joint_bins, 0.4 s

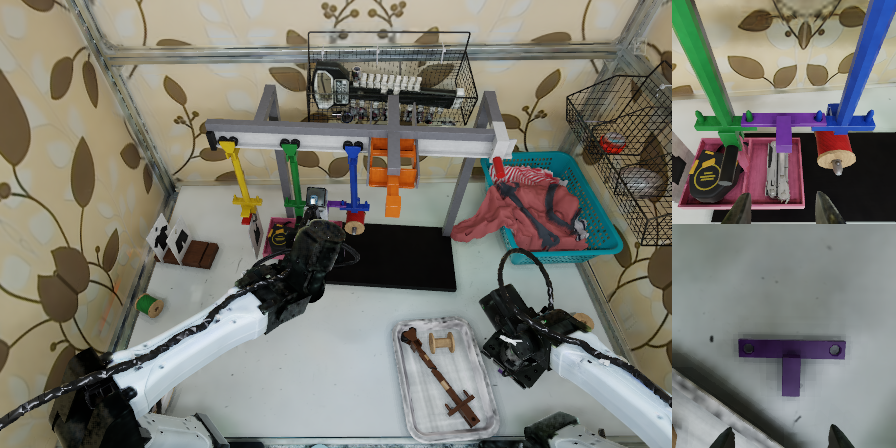R joints 21 60 34 -57 14 68, 171 -283 66, 20 -17 -96, -74 -68 -3, 51. L joints -45 78 62 -15 -36 -19, 360 91 277, 91 -8 -40, -9 -100 -1, 36. Camera -115 49 881, 62 2 -78, 0 -100 -2

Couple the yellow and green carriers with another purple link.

127 129 128 128 128 127 137 128 128 127 128 128 128 97
